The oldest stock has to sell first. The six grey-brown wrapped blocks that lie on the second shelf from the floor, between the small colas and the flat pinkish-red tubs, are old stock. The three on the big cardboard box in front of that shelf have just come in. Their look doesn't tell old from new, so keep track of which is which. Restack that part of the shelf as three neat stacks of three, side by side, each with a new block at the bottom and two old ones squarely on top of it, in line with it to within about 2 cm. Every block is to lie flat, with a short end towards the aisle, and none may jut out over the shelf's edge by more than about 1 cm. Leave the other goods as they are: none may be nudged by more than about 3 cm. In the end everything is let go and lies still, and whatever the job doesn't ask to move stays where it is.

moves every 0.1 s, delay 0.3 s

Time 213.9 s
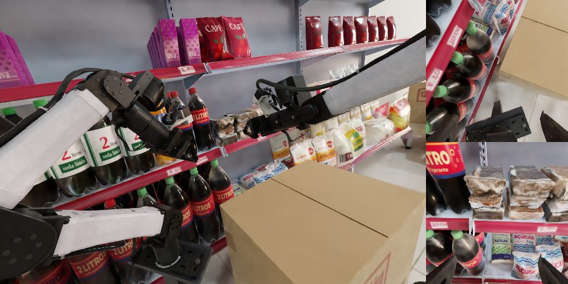C517 R530543398455530584588501547088 L473544358536582546578501438091

hold
hold
hold
hold
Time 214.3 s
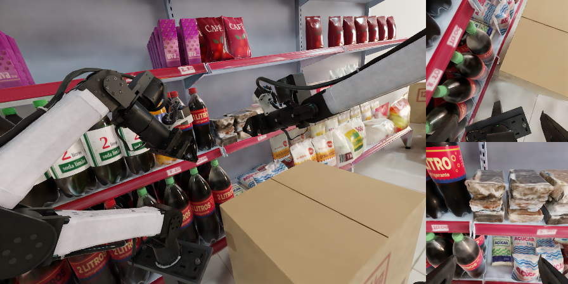C517 R530542398454529584588501547088 L473544358536582546578501438091

hold
hold
hold
hold
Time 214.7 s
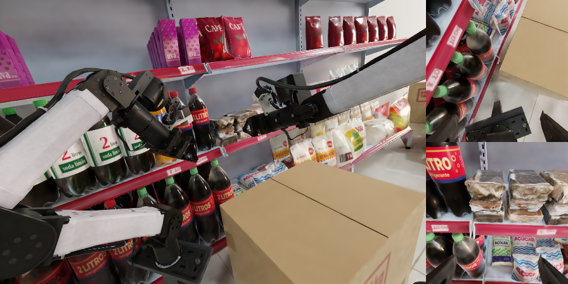C517 R530541398455529584588501547088 L473544358536582546578501438091

hold
hold
hold
hold
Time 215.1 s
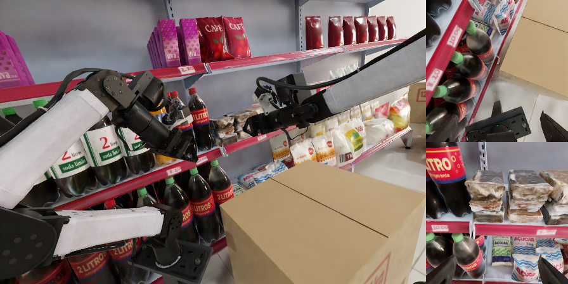C517 R530541398455529584588501547088 L473544358536582546578501438091

done
